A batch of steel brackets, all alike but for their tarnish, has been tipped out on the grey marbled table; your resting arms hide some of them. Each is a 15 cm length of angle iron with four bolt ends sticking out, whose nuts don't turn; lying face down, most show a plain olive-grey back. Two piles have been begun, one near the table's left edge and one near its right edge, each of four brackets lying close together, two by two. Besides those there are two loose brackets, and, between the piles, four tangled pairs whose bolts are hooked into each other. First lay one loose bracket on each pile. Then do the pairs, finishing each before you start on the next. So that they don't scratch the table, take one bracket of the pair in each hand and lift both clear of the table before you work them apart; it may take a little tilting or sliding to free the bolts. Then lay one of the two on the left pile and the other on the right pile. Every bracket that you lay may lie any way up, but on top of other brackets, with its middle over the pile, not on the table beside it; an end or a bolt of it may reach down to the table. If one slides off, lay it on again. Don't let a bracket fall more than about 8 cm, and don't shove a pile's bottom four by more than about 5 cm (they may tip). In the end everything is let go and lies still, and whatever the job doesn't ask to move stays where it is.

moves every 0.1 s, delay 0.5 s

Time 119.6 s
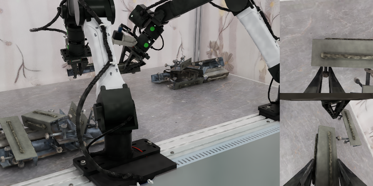C517 R482570563436576492467481593056 L442575559493593535591492541015

R513553508496506484490 L508504500500502497490
R514556509496506483490 L509503501500502497490
R514554508497506484490 L508502501500502497490
R512546506497505486490 L507500502501502498490
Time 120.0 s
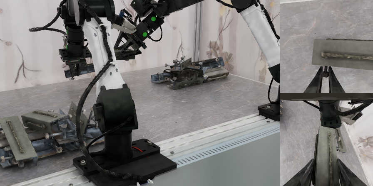C517 R477554560423563489464472589056 L439576557487593533590497544015

R510530503498504490490 L506499502
R505511502499502496490 L504499501
R501497502 L502499501
R499493501
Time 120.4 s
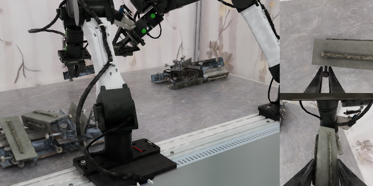C517 R476555560424564489464472589056 L438577557487594532590498544015

R499493501
R499493501
R499494501 L499498501
R499494501 L499498501
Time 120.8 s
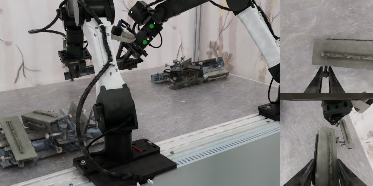C517 R479566561432572490464478591056 L439577557488594532590496544015

R499494501 L499498501
R498494500 L500498501
R498494499 L500498501
R498494499 L500498500
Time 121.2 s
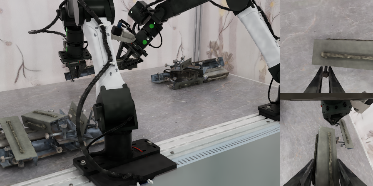C517 R479566561432572490464479591056 L439578557489594532590496544015

R499495498
R499495498 L499498500
R499495498
R508493502500501500490 L493495496
R516490506499502499490 L486492491
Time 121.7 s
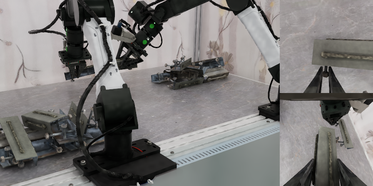C517 R479566561431572490465478591056 L439577557489594533590496543015

R527487514499504498490 L478487483500502500490
R534485523498506498490 L469483475
R537489525498506496490 L466479470499501501490
R537495526497506495490 L469473467
R536500525496506494490 L475470467500503501490
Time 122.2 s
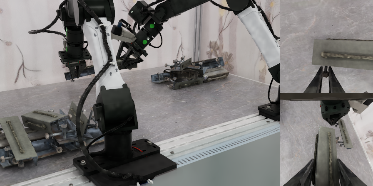C517 R480566561431572491465478591056 L439578557489594533590496543015

R536504524495506493490 L480471466500504500490
R537504524494506492490 L481473463500504500490
R537502524495506493490 L482476461500504500490
R537500524495505493490 L483477460500504499490
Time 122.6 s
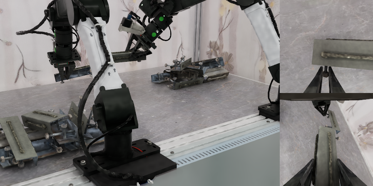C517 R489559570430571496472479594056 L429577551489594531590497543015

R536497524495505494490 L485477460500504499490
R536495523495505495490 L486476460500505499490
R535493523495506496490 L489478459500505499490
R535490523495506497490 L492479459500505499490
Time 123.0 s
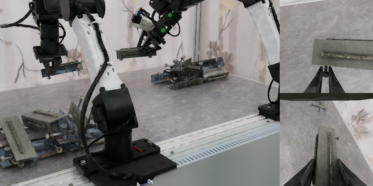C517 R499558580432574500481483597056 L421571541487594532591498542015

R535489522495506497490 L494480458500505499490
R535489521495505497490 L495480458500505498490
R536490519494505497490 L497481458501505498490
R537492517494505497490 L500482457501505498490
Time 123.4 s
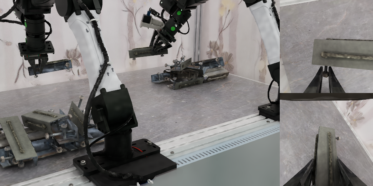C517 R511559590437577503490489599056 L413566529487594532592499540015

R538494516493506497490 L502484457501505498490
R539496515492506497490 L505484457501506498490
R539496514492506498490 L506485458502506498490
R538496513492506498490 L508486458502506498490
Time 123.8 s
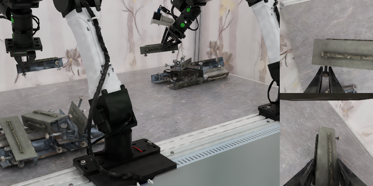C517 R522558600439579507501492600056 L407561517486594532593501538015

R539499511491506498490 L511487457502506498490
R540501509490506498490 L513488457502506498490
R538503508490505498490 L515490459502506497490
R535506505490504498490 L517491460502506497490
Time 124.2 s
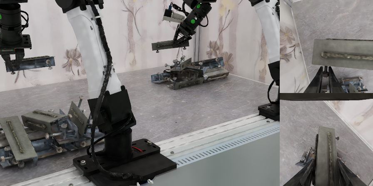C517 R535556609441580510511496599056 L404557503485593533593503536015

R531509503490504499490 L520493460503507498490
R527513500489503499490 L522495462503507497490
R522518498489502499490 L525496462503507498490
R518521497489501499490 L526497464504507498490
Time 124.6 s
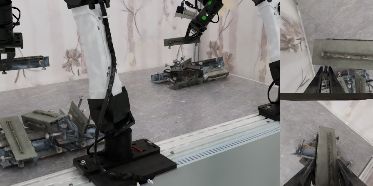C517 R548553616442580514522499597056 L403553489483593533594505534015

R514523496489500500490 L528499466504507498490
R509528494489499500490 L530501467505507498490
R505533492489498499490 L533504469505507499490
R502537491489498499490 L533506472505507498490
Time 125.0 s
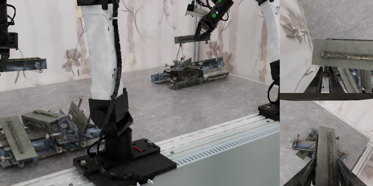C517 R559552621444581517531502595056 L405551474481592534595508531015

R500540490490497499490 L534510475505507499490
R499540492490497499490 L534515477506507500490
R499537493491497499490 L533518481506507500490
R499534494492497500490 L526522489506507500490
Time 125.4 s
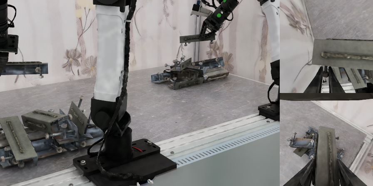C517 R564552623444581518534502594056 L410550461477591535595513529015

R499533492492497500490 L518523497506507500490
R499533491492497499490 L514524502507506499490
R499530492492497499490 L511518504507504498490
R499529492492497499490 L508514506507503498490
